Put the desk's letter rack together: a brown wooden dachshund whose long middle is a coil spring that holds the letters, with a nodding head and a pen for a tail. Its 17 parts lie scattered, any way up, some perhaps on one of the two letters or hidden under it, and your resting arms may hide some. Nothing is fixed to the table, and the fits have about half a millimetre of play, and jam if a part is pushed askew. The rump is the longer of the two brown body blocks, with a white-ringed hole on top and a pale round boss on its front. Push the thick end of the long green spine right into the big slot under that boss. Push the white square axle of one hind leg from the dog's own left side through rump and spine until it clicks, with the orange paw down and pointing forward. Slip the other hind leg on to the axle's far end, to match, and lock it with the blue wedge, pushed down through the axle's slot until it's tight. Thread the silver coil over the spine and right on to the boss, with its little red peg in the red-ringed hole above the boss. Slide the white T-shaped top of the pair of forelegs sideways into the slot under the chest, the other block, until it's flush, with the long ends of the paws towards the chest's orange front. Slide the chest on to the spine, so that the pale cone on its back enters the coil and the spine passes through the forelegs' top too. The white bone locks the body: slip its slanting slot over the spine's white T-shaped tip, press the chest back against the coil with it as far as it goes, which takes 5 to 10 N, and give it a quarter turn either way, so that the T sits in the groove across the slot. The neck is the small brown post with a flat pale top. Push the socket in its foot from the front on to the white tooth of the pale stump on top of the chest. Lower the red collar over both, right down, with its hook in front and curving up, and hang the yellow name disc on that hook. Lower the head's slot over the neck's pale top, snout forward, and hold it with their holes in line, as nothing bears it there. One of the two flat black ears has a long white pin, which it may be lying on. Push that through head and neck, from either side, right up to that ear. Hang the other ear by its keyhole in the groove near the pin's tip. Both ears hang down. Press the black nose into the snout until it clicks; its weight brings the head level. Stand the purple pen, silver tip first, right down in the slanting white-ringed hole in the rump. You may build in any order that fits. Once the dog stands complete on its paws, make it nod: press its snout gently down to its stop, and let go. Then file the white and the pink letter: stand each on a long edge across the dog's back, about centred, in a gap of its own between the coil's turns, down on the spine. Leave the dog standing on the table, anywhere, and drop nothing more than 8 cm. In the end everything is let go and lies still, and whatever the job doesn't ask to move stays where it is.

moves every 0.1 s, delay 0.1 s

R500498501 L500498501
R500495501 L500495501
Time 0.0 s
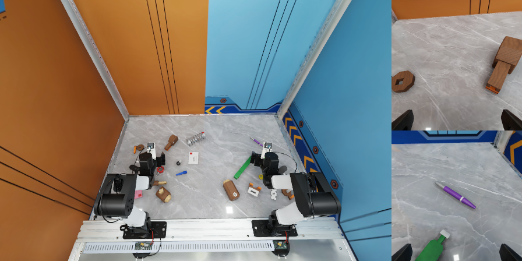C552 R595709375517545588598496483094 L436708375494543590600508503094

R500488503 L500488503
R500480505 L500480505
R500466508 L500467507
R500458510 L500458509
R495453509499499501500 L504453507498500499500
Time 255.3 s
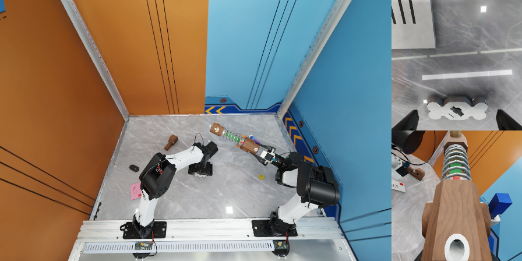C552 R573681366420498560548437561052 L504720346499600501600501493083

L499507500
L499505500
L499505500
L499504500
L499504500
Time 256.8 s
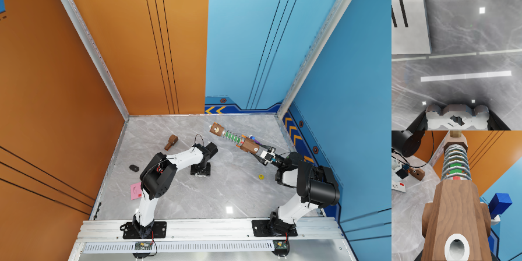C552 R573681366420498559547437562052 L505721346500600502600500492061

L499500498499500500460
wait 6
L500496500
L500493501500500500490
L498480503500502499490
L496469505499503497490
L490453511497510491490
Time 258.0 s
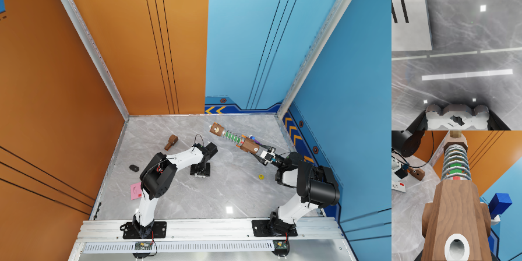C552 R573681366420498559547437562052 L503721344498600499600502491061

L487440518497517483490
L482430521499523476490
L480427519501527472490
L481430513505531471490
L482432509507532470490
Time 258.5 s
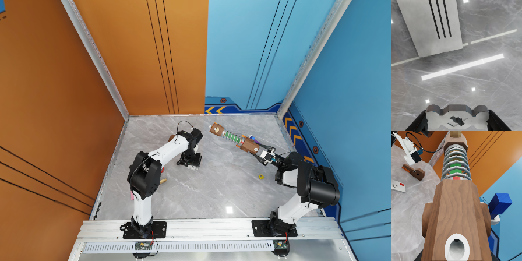C552 R573681366420498559547437562052 L493705352516598492595482475061

R498500499 L484433506512533469490
R495500498500498500490 L485432505516533468490
R488500494500496500490 L487432502520532467490
R481499492500494500490 L489431500524532467490
R473499487501491500490 L492433498527531467490
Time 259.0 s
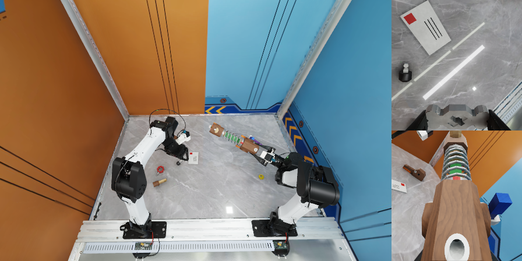C552 R571682365418498558546438563052 L480685354548588492569457441061

R469497484501490500490 L495434496529531467490
R469495482502490500490 L499437495532530467490
R470493481503489499490 L503438494533529467490
R471493481504489500490 L507443493533527467490
R472493480503490500490 L511445493533525467490
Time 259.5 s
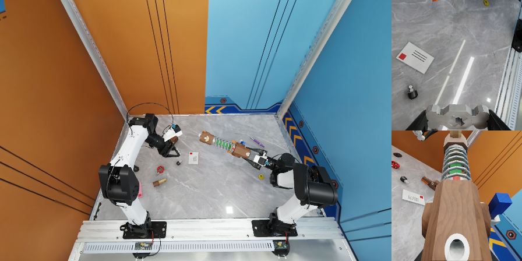C552 R560683359412498547538439569052 L475671354570571494535459415061

R473495480502490500490 L512450495532521468490
R475495480502490500490 L512453497531517470490
R481494484502492500490 L515458499529513473490
R485496487502494500490 L517462499526510475490
R491496491502497500490 L519471499519507481490
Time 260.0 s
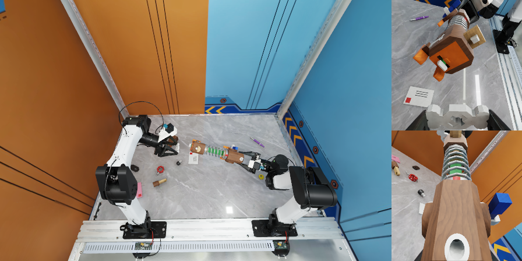C552 R550683351406498534528438573052 L478661352588547495503483401061

R494496494 L520477499515504486490
R497495497 L518479499512502490490
R499495499 L515479499510501491490
R499496500 L510479501508500492490
R499496500 L507480501506499493490
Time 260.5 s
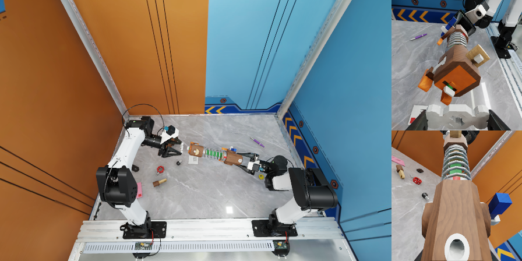C552 R549682350406498533527438573052 L482660352591541495498492400061

R499496500 L505481500505499494490
R499497500 L505480499504500494490
R500497500 L505480498505500494490
L505480498504500494490
L504481498504500495490
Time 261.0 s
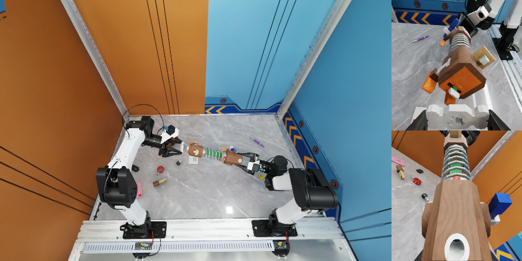C552 R548682350405498532526437573052 L482660353592540496499493400061

L503486499503500496490
L502492501
L501496502
L500498502
hold
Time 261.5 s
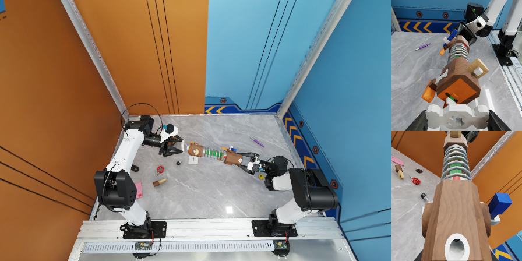C552 R548681350406497533527436572052 L483656352593536498499496400061

hold
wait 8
L500505502500500500490
L500508503500501498490
L500511505
L500515506499502497490
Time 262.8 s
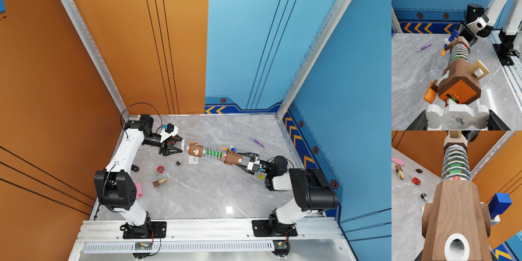C552 R548681350406497533527436572052 L483655353594535498499497400061

L504519506498502496490
L508521505497502496490
L509517502497502496490
L510512501498501497490
L507509501498501498490
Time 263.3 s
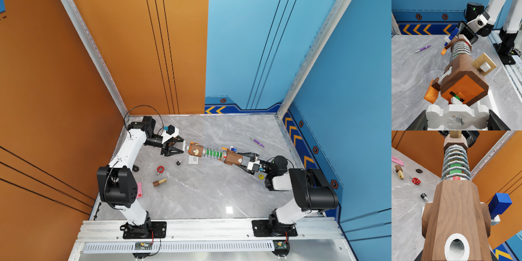C552 R548681350406497533527436572052 L485659354594533496496499400061

L505508501497500498490
L502506500497500498490
L502506500497500499490
L502506499496500499490
L501506499496500499490
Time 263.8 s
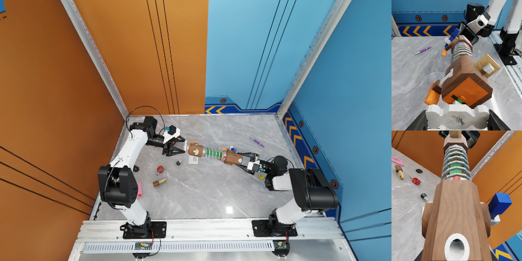C552 R548681350406497533527436572052 L486660355595532496496499400061

L501506499497500499490
L501504499
L501503500
hold
hold
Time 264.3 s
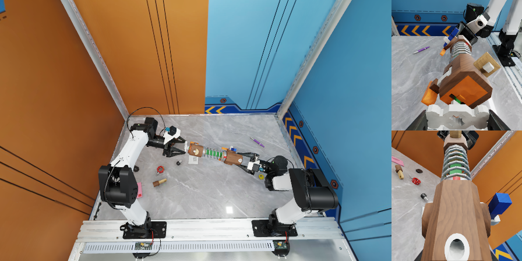C552 R548681350406497533527436572052 L486661354595531495496497400061

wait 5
L501501500
L501501500499500500490
L501501500
L501500500
L501500500
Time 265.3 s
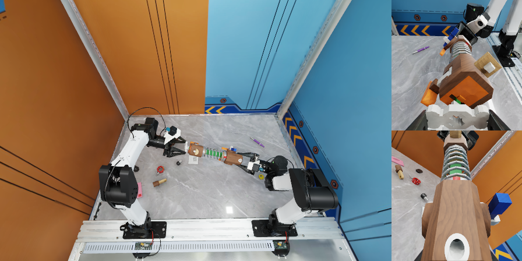C552 R548681350406497533527436572052 L487662354595531495496496400061

L502500500
hold
L501500500
L501500500
L501500500
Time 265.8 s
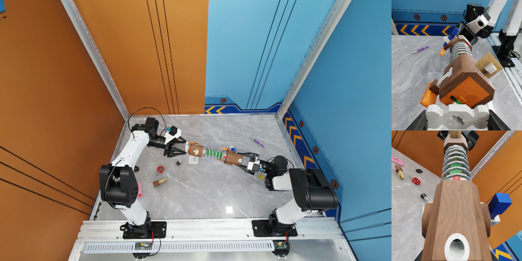C552 R548681350406497533527436572052 L487662354595531495496495400061

L502500499
hold
L503499499
L504499498
L505499498
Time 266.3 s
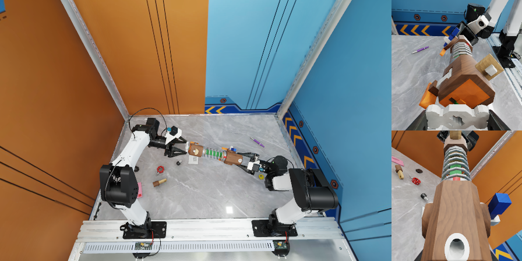C552 R548682350406497533527436572052 L488663355595530495496495400061

L505499498
L503498498
L501496498
L500495498
L500495497
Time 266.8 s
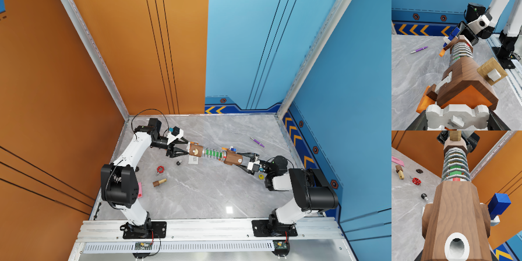C552 R548682350406497533527436572052 L490664355595530494496493400061

L499495497503500501490
L499495497503500501490
L499495498503500501490
L499496498
R500502501 L499498499
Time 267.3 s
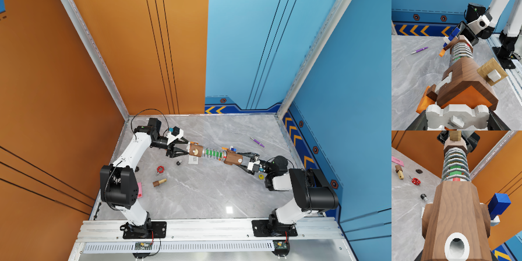C552 R548681350405497533527435572052 L490663354595530495496495400061

R500502501 L500499499
R500502501
R500502501
R500502501
R500501500 L502501500
R500500499500500500490 L504502500500501499490
R499499499 L507503499
L509505499500502498490
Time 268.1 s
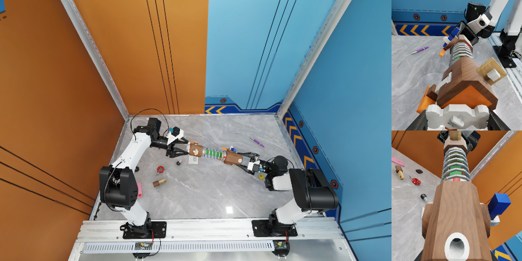C552 R548681350405497533527436572052 L490663354595531495496496400061

R499498498501499500490 L509504499
R498497497502498500490 L509504498
R497496496503498500490 L508503498499502499490
R496496496504497500490 L507503497498502499490
R496495495504497500490 L507503497498502499490
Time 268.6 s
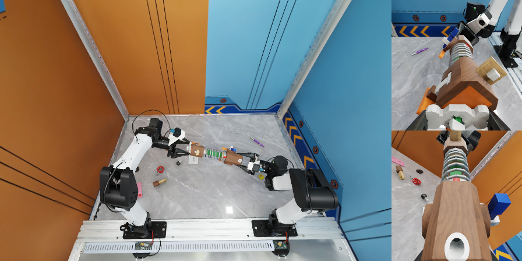C552 R548681349405497532527436572052 L491664354595531495495498400061

R495495494504496500490 L507504497497502499490
R495495494504496500490 L507504497497502499490
R494494493505495500490 L508505496497503499490
R494493493505495499490 L509505496497503499490
R493493492506494499490 L509505495497503499490
R493493492506494499490 L509505495497503499490
R493493492506494499490 L509505496497503499490
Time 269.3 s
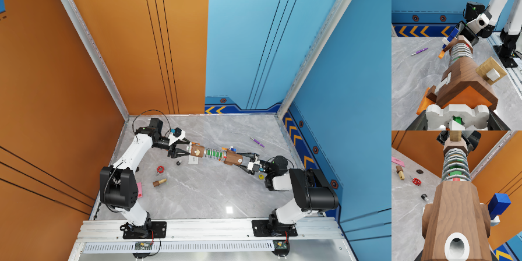C552 R548681349405497532527436573052 L492664354595531495495497400061

R493492492506495499490 L509505495497503499490
R493493492506495499490 L509505496497503499490
R493492492506494499490 L509505496497503499490
R493492492506494500490 L508505495497503499490
R493492492506495500490 L508505496497503499490
R493492492506495499490 L508505496497503499490
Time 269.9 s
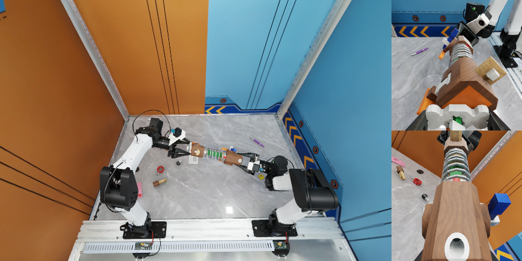C552 R548681349405498532526437573052 L492664354595531495495498400061

R493492492507495499490 L508505496497503499490
R493492492507495499490 L508505495497503499490
R493492492507495500490 L508505496497503499490
R493492492507495500490 L508505496497503499490
R493492492507495499490 L508505496497503499490
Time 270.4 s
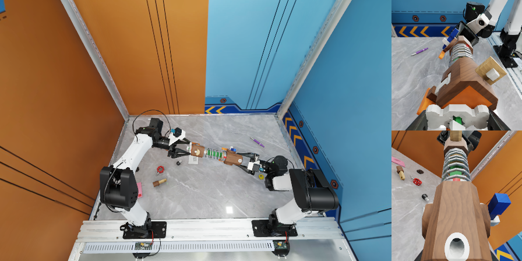C552 R548681349405497532526437573052 L492664354595531494495498400061

R493492493506494499490 L508505495497503499490
R493492493506495499490 L508505495497503499490
R493492493506495499490 L508505496497503499490
R493492493507495499490 L508505496497503499490
R493492493507495500490 L508505496497503499490
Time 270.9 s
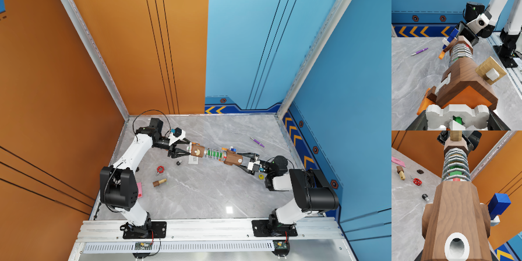C552 R548681349405498532526437573052 L492664354595531494495498400061

R493493492506494500490 L508505495492501500490
R492494491504494499490 L508505495487500501490
R492494491504494499490 L508505495475496502490
R492494491505494499490 L508506495465493504490
R492493492506494499490 L508506495453490505490
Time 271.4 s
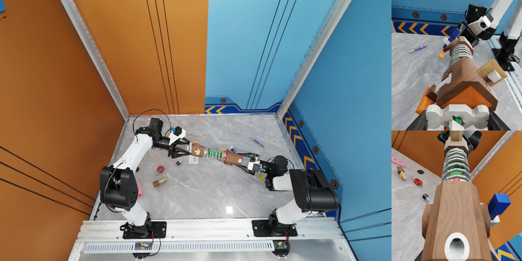C552 R548682349405498532526438574052 L492664354595531494498487401061

R492493492506494499490 L508506495446488506490
R492493492506494499490 L508506496440486506490
R492493492506494499490 L508506497437485507490
R492493493506494500490 L508506498436485507490
R493492493506495500490 L508505499436485506490
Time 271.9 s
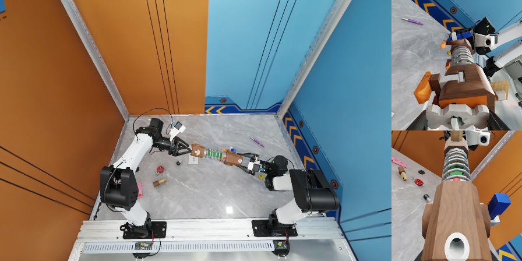C552 R548682349405498531526438574052 L492664354595531494519429432061

R493492493507495499490 L507506498438485506490
R493493493508495499490 L507506497441486505490
R493493493508495499490 L507506497449489504490
R493493493507495499490 L507506498457491503490
R493493494507495499490 L507506498467494502490
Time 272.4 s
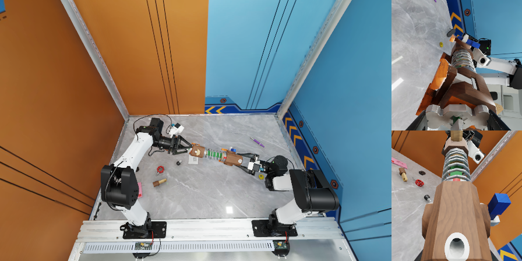C552 R548682349405498531526439575052 L492664354595532493531406487061

R493493494507495499490 L508506498476497501490
R493492494507495499490 L508506498483499500490
R493492494507495499490 L508506498488501499490
R494494495506496499490 L505504500493501499490
R496495497506498499490 L503503501496502498490
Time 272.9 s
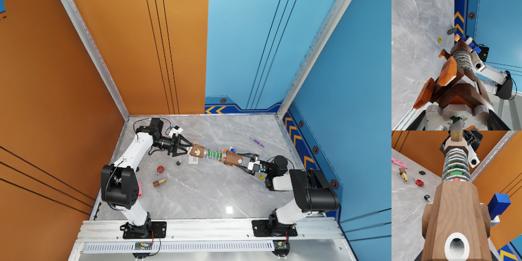C552 R548682349405498531526439575052 L492664354595532493532405502061

R497496498505499499490 L501502502497501498490
R498497499504500500490 L498501503497501498490
R499498500503500500490 L497499504
R500498501502501500490 L495498505498500498490
L496498505
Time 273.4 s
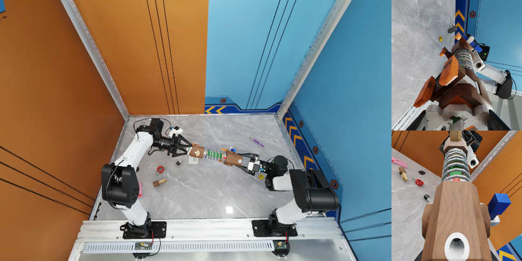C552 R548682349405498531526438574052 L491664353594532492533406504061

L496498505
L498498505
L498498505
L498498505
L498498505
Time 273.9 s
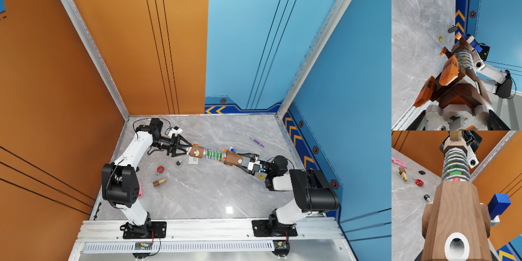C552 R548682349405498531526438574052 L491664353594532492533406504061

L499499505
L500499504
L500500502
hold
hold
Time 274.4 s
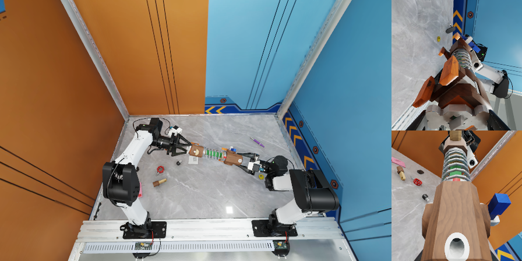C552 R548681349405498532526437573052 L491664354595530492530405505061

hold
hold
L500501501501500500525
L500501501501500500525
L500501501501500500522
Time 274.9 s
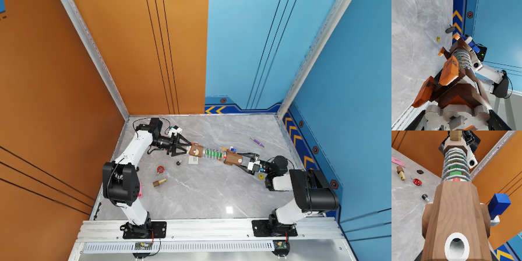C552 R548681349406498533527437573052 L491663354595529492530405505085

hold
L499502501
L499502501
L497501501
L495500500
